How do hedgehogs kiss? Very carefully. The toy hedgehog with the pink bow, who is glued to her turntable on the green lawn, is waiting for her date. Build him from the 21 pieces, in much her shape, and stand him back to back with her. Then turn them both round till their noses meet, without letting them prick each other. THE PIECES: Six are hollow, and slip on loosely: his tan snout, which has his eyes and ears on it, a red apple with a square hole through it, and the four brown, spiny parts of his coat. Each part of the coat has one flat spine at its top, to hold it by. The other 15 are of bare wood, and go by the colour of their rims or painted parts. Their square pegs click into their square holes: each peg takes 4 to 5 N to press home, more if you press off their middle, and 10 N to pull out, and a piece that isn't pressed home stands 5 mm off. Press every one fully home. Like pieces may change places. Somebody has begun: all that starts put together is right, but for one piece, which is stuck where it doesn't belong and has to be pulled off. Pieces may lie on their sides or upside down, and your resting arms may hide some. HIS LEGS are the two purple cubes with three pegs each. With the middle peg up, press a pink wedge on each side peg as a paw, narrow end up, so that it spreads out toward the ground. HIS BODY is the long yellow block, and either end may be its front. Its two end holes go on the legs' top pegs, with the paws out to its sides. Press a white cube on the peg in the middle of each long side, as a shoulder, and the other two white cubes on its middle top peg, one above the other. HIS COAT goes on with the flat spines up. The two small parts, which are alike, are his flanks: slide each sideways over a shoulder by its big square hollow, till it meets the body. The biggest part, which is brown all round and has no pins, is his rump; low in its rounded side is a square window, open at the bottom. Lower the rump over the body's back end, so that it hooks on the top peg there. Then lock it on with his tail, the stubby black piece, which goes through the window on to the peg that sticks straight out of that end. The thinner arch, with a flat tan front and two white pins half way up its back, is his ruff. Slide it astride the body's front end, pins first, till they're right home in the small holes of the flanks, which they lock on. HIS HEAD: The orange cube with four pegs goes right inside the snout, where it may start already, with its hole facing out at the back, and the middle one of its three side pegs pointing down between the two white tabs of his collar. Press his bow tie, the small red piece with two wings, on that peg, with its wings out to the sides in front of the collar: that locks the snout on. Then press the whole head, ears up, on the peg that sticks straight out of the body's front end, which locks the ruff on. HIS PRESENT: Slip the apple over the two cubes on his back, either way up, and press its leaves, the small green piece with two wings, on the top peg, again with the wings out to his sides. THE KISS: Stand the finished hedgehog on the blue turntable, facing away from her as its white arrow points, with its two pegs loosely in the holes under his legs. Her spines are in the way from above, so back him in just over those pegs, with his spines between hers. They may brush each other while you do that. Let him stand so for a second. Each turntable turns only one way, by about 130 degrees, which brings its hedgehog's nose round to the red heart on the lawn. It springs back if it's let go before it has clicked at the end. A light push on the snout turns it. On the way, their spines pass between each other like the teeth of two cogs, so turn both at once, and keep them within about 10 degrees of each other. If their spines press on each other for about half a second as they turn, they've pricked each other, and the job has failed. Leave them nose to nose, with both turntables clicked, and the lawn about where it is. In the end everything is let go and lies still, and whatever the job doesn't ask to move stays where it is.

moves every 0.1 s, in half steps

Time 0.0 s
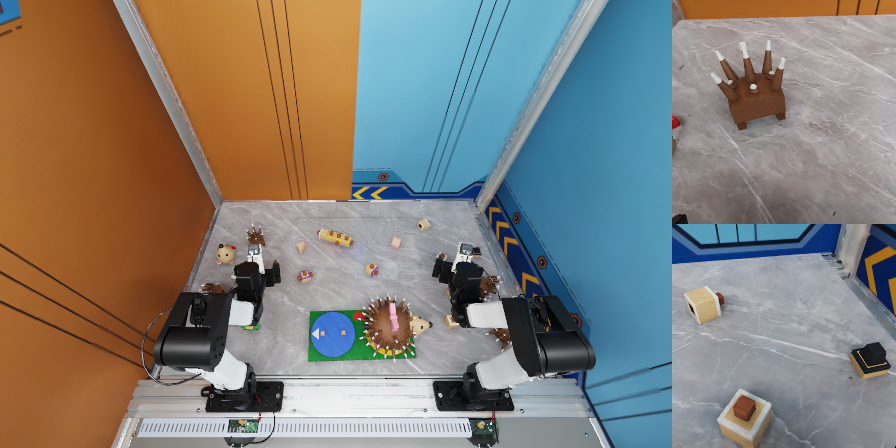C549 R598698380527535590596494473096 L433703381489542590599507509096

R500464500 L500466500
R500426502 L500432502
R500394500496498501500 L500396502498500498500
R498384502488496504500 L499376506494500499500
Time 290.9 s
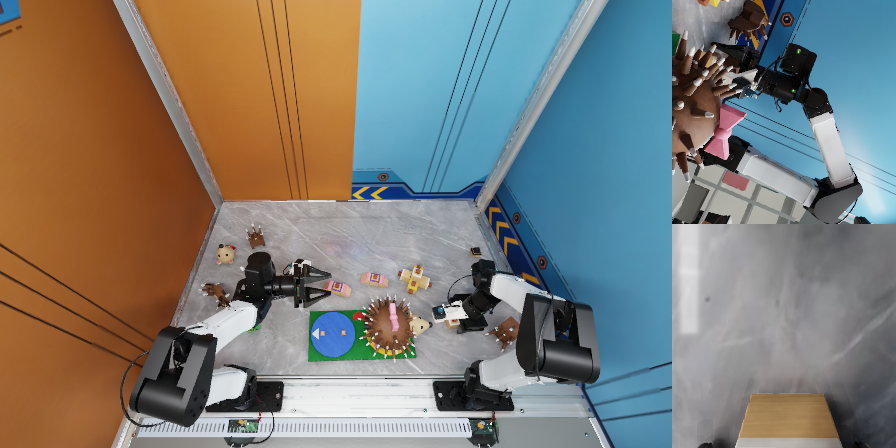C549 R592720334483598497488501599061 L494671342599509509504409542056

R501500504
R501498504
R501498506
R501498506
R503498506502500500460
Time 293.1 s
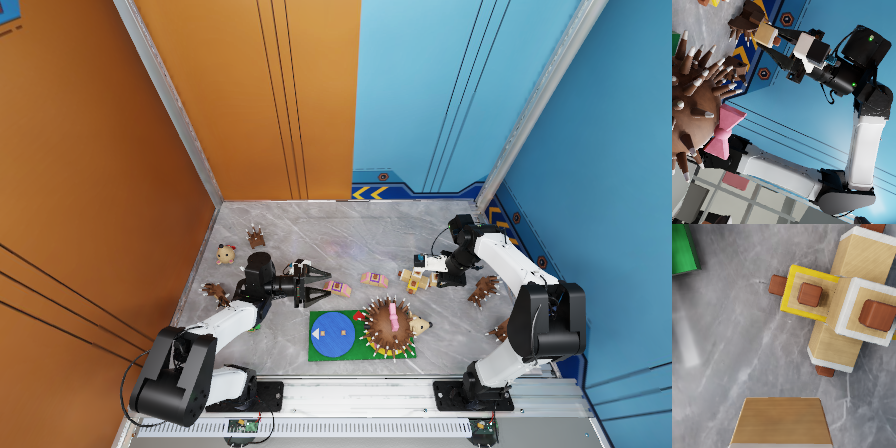C549 R577696360482598505519498598031 L494671342599509509504409542056

R459464558496534501490
R473474538496526501490
R482492529496526499490
R483504524496524499490
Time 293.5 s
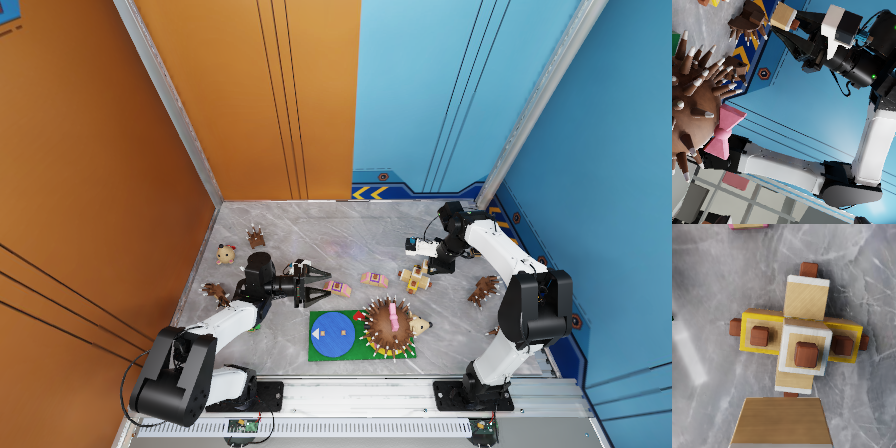C549 R572692367482598506531500595031 L494671342599509509504409542056

R482508529498522498490
R484506532500520498490
R492500527504516497490
R497504523506510497490
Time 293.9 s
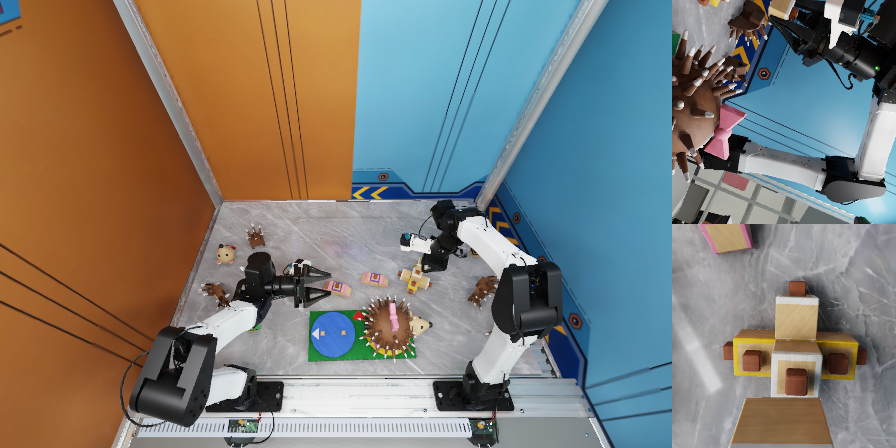C549 R569694370482598505539502592031 L494671342599509509504409542056

R502508516506506497490
R502514514505504495490
R503520510503502495490
R505526505
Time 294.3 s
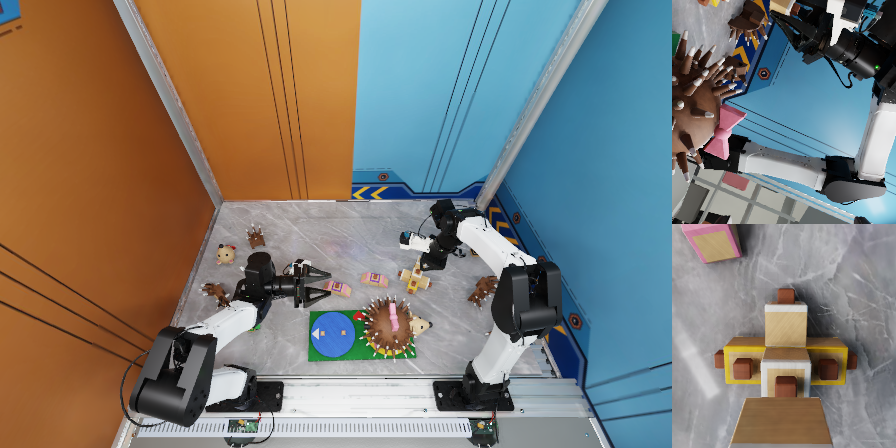C549 R568694371481598507541501591031 L494671342599509509504409542056

R505528503
R505522503
R505516505
R505512503
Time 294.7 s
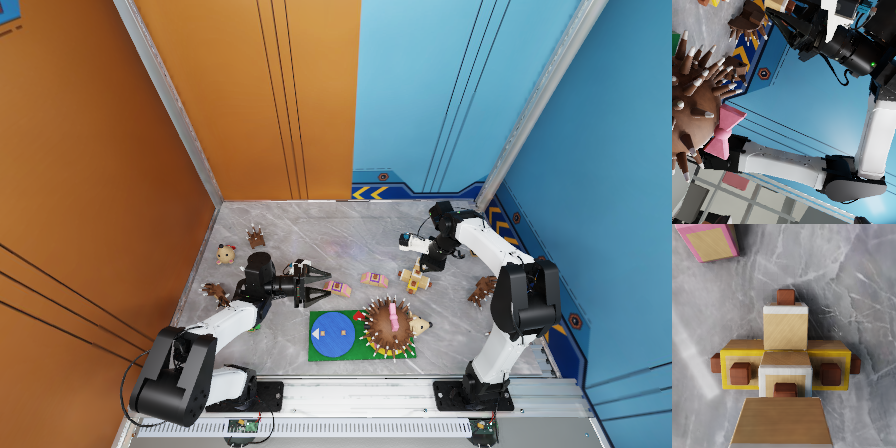C549 R568696371482598507541501591031 L494671342599509509504409542056

R504512501
R506512501
R506512499
R506510499
R506510499
R506510501
R506510501
R506510501
R506510501
R506510501
R504510499
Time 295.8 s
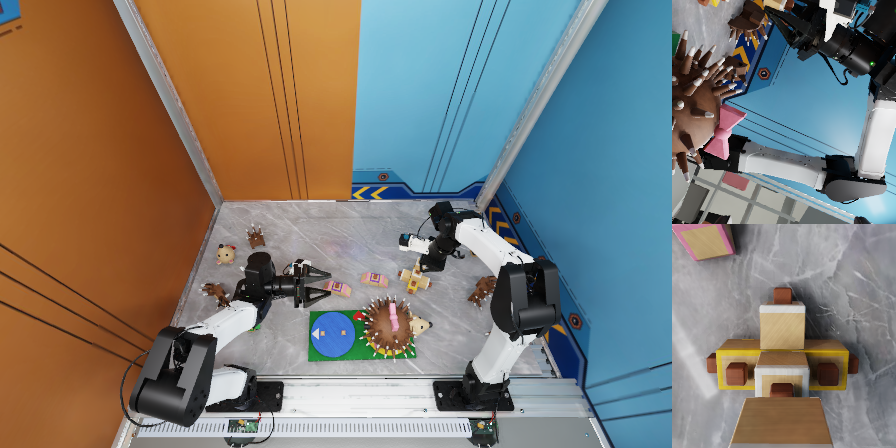C549 R569697372483598508541500591031 L494671342599509509504409542056

R502508500
hold
hold
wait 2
R500506500
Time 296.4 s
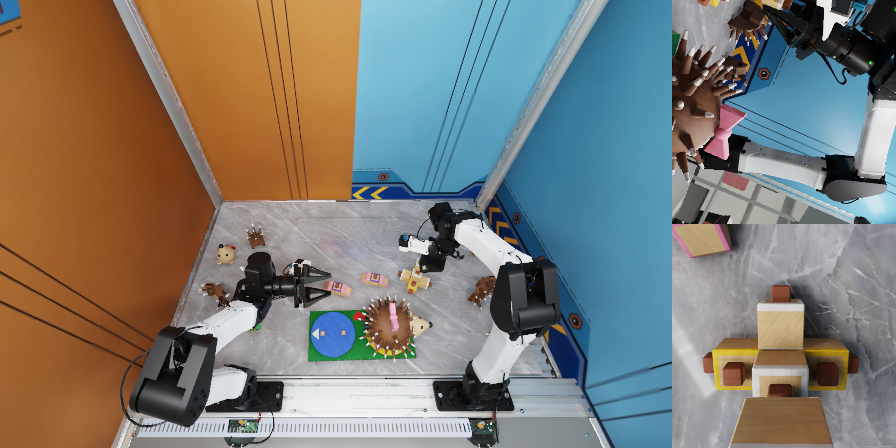C549 R569698372483598508541500591031 L494671342599509509504409542056

R500512500
R498516500
R498516500
R498508502
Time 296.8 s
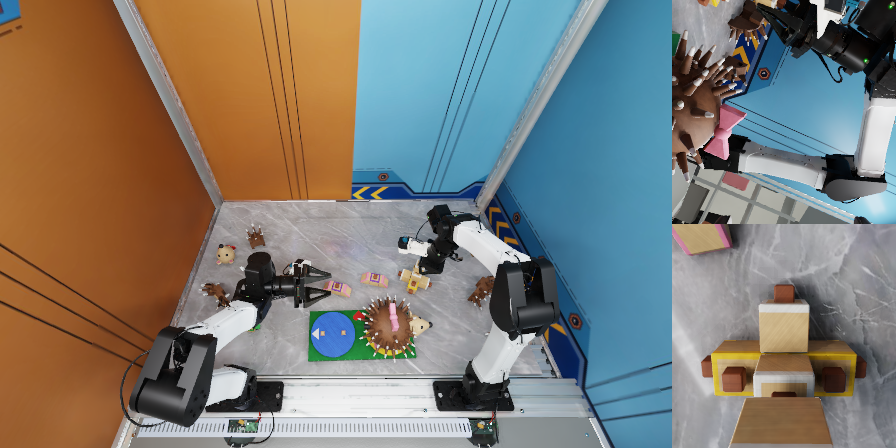C549 R569700371484598507541500591031 L494671342599509509504409542056

hold
hold
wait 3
R500506500
R500512498496502501490
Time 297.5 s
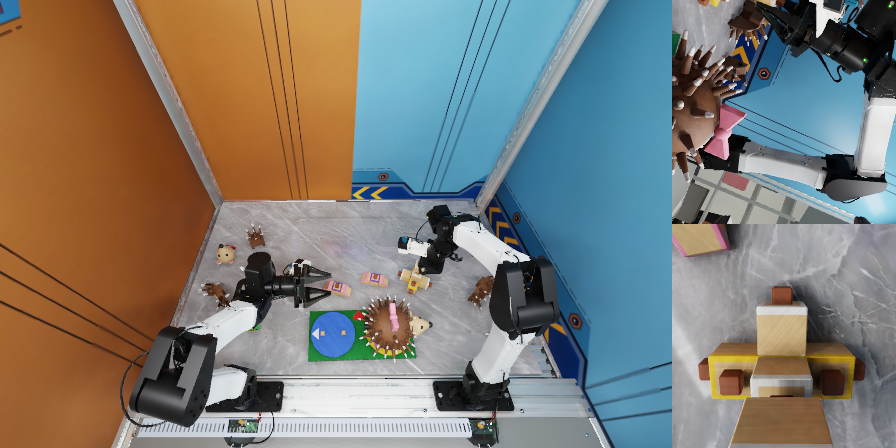C549 R569700372484598508541500591031 L494671342599509509504409542056

R500514498
R500514498494500499490
R500512498
R500506498
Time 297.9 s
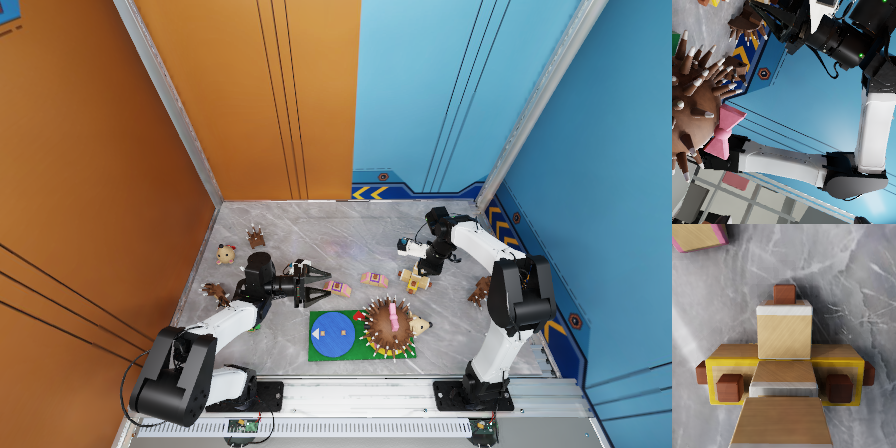C549 R569703371484599505541502591031 L494671342599509509504409542056

hold
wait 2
R505518489496500499490
R507538481491500495490
R511544474487500494490
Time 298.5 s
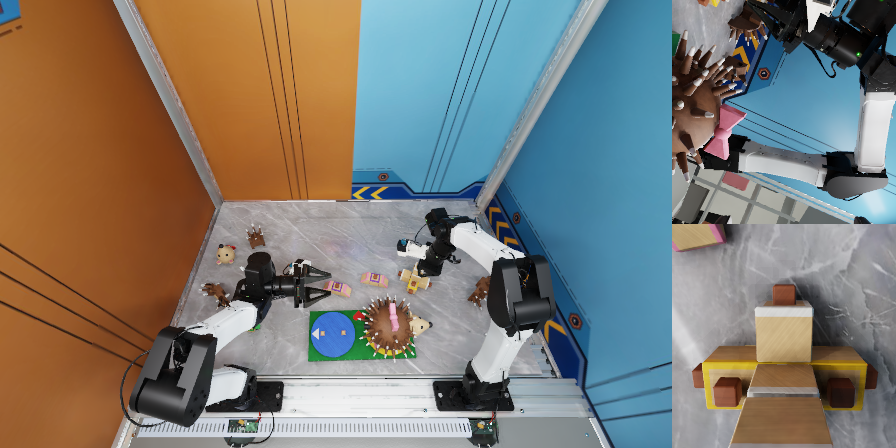C549 R569704371484599505541502591031 L494671342599509509504409542056

R514546468483500492490
R514540470483500492490
R512540470483500492490
R512540468483500494490
R512540468483500494490
R504516487494500499490
R497492505505500503490
R498498502
R500502500500500500490
R500502498
R501502496
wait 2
R500460498502498500490
R501418496502496500490
R466396488502490500490
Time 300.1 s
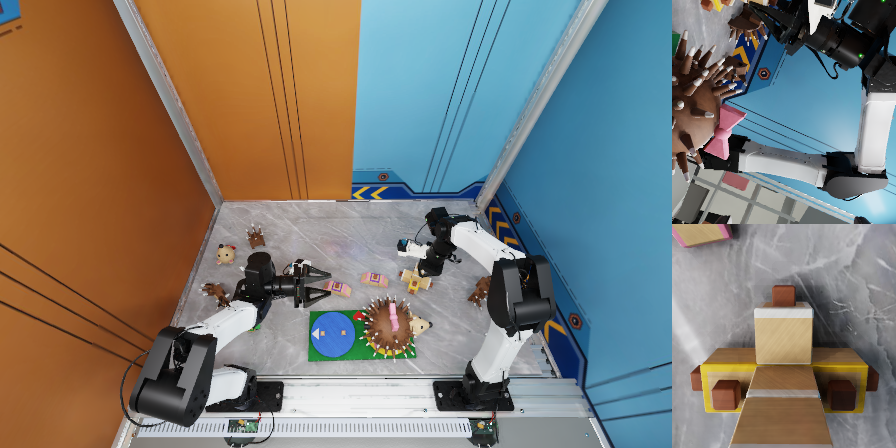C549 R569701371485599504541503591031 L494671342599509509504409542056

R431384485504486501490
R410406474504486501490
R411428466500490502490
R423444468500496500490
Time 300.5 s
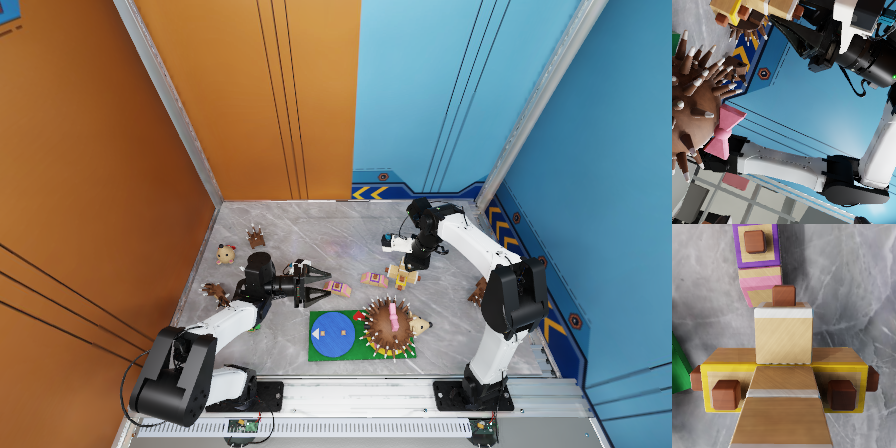C549 R554691368484599503531502595031 L494671342599509509504409542056

R426448478502498502490
R423452484504498501490
R424458488504498501490
R449470493
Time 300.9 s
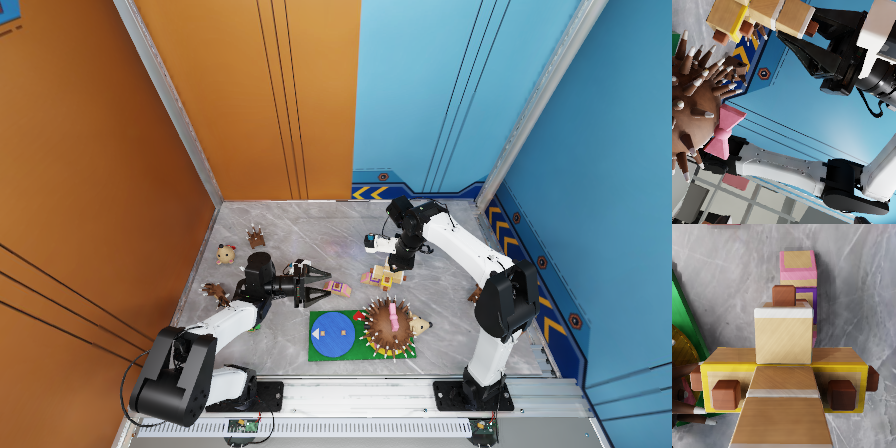C549 R541685365484599504526500596031 L494671342599509509504409542056

R459486493500500500490
R465494495500500500490
R463496497502498500490
R462494499
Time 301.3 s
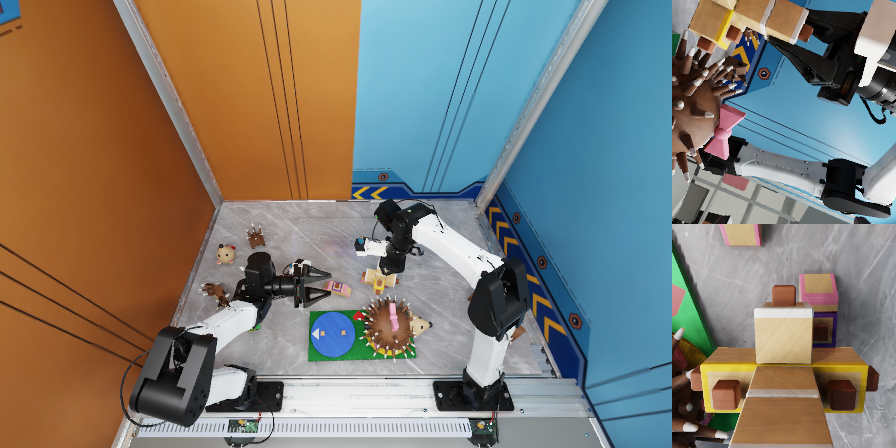C549 R535687363485599502525502597031 L494671342599509509504409542056

R470490504
R481492511506500503490
R492498513506502503490
R494502513505500503490
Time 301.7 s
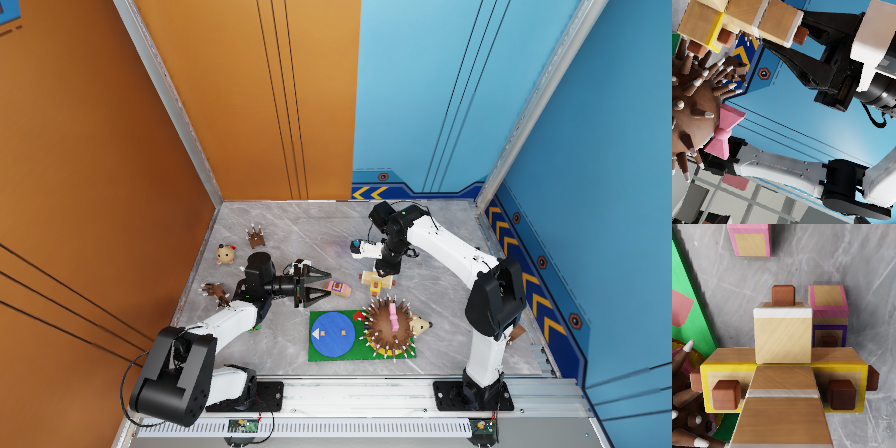C549 R533687362485599502524502597031 L494671342599509509504409542056

R493508511
R497514506
R497518506
R497510506
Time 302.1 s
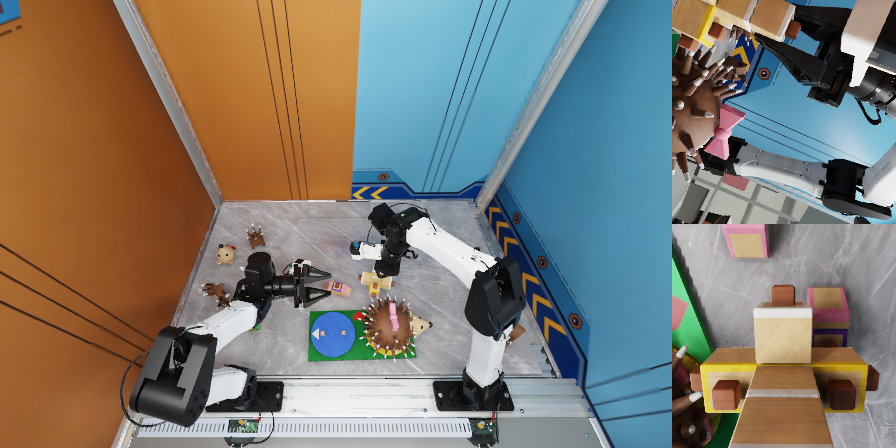C549 R533690362485599502524502597031 L494671342599509509504409542056

R497502506
R497498506
R497496505
R499494504
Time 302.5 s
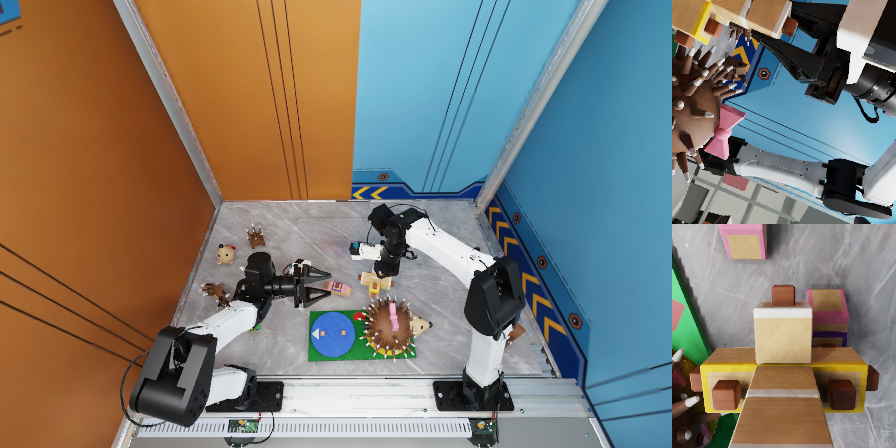C549 R532691363485599502524501597031 L494671342599509509504409542056

R499494504
R499494504
R499494504
R499494504
R499494504
R499494504
R498494502
R498496502
R497500505
R495506507
R493510507
R495514507
R497512505
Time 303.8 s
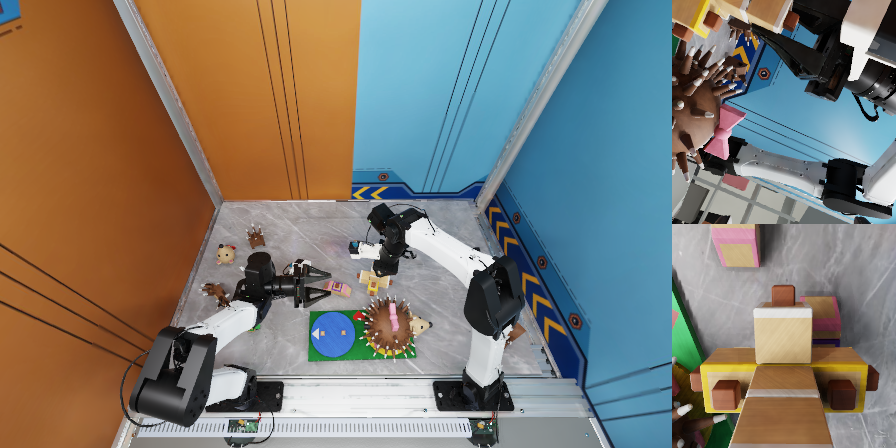C549 R532691364484599504524500597031 L494671342599509509504409542056

R498510502
R498508500
R498506500
R498506500
R500506498
R500506500
R500506500
R500506498
R500506498
R500506500
R500506500
R500506500
R499506496
R501508494
R501508494
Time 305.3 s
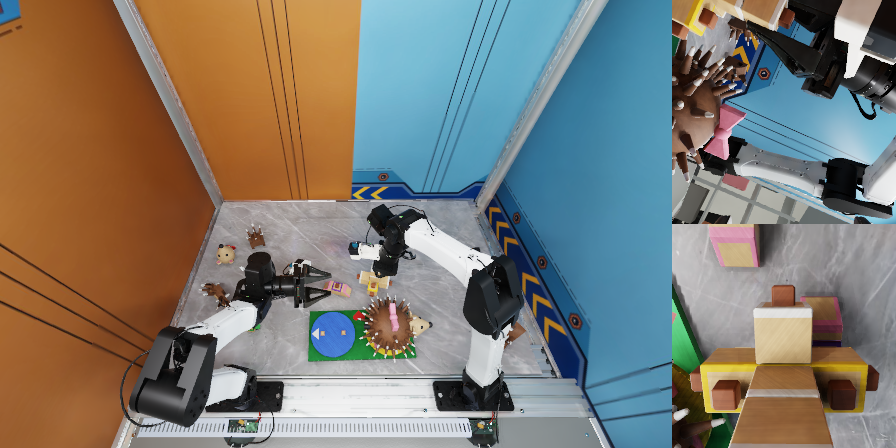C549 R532692364485599503524501597031 L494671342599509509504409542056

R501504496
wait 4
R500504500
R500510498498500498490
R500510498
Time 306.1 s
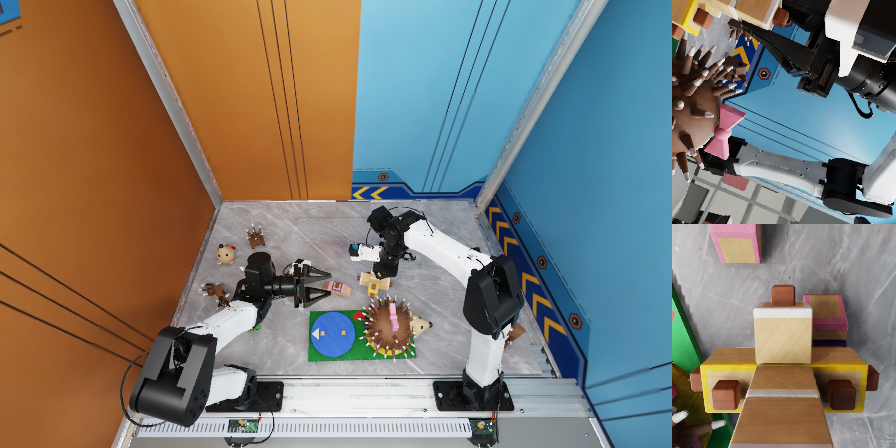C549 R532693364485599503524501597031 L494671342599509509504409542056

R498510500
R500510500
R500510500
R500508500
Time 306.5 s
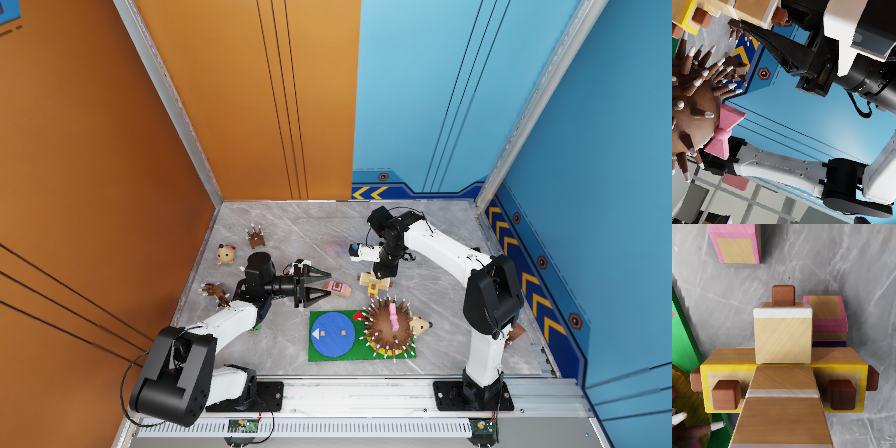C549 R532694364485599503524501597031 L494671342599509509504409542056

R500508500
R500508500
R500508500
R500508500
R500508500
R500506500
R500506500
hold
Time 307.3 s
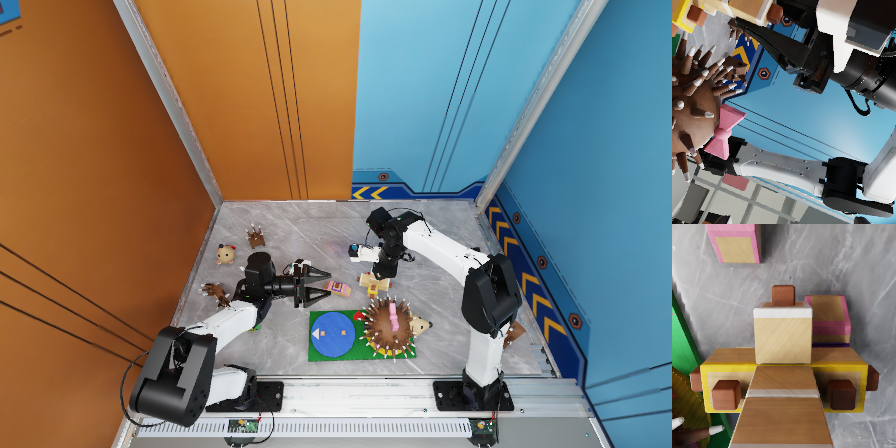C549 R532695364485599502524502597031 L494671342599509509504409542056

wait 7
R509520489494500497490
R515544478487502494490
R520552471485502490490
R526554466480502487490
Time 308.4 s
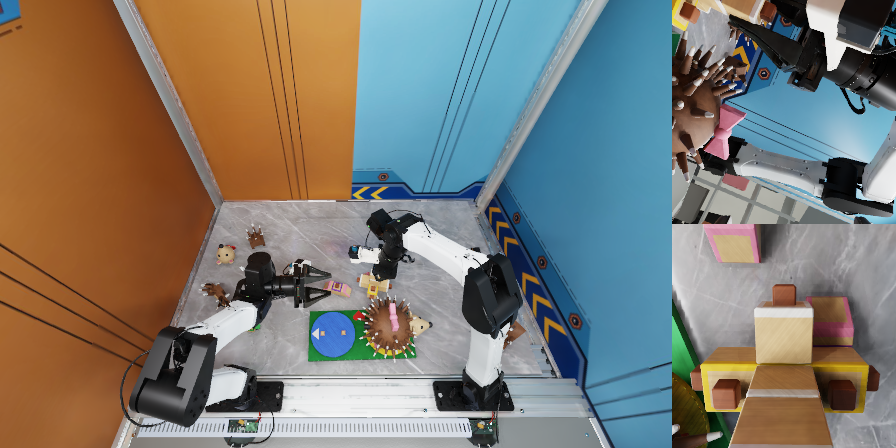C549 R532696364485599502524501597031 L494671342599509509504409542056

R524550467480502487490
R524550467480502487490
R524550467480502487490
R524550467480502487490
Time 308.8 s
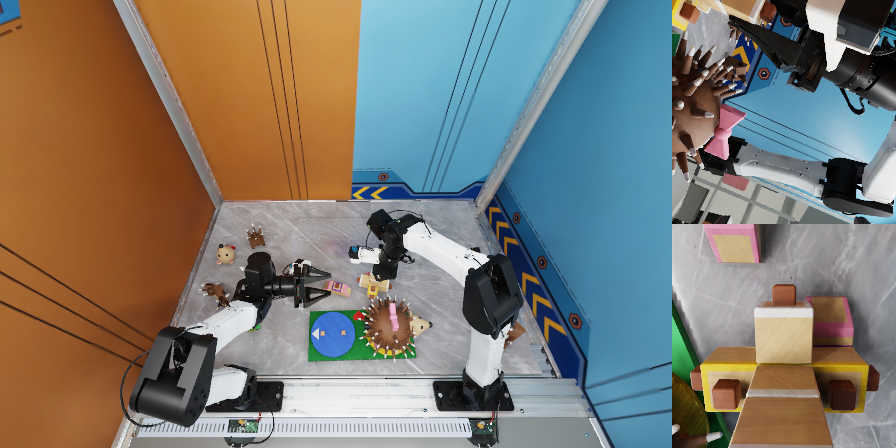C549 R532696363485599503524501597031 L494671342599509509504409542056

R509520489491502495490
R495490509505500505490
R497496506503500504490
R500504502500500500490
R502504498
R502504498
R502504500
R502504500
R502504500
R502504500
R502504500
R502504500
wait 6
R502468498 L526472498493500507500
R503432495 L552446495485500512500
R476408515502502502490 L568418481483500521500
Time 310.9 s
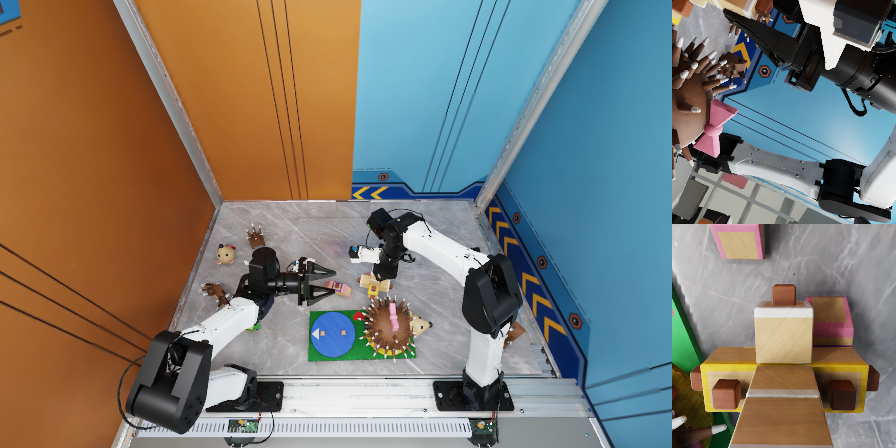C549 R532695363486599501524502597031 L497668342599511508506411544056

R450392535507502505490 L566412465479498527500
R431414544509502507490 L544438454474492532500
R428444536507502505490 L525466446472492534500
R435466525505502503490 L511486444473490536500
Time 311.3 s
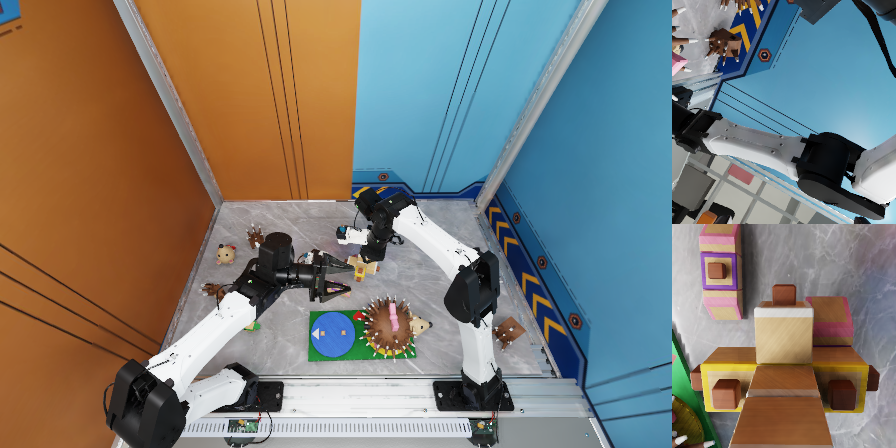C549 R520683372481598507524498597031 L508649334598521504517414548056

R433472523505502505490 L501494447476492533500
R427468526509502507490 L495490448482494531500
R425462528512502511490 L489490451487494526500
R421474513509502509490 L489498467493496519500
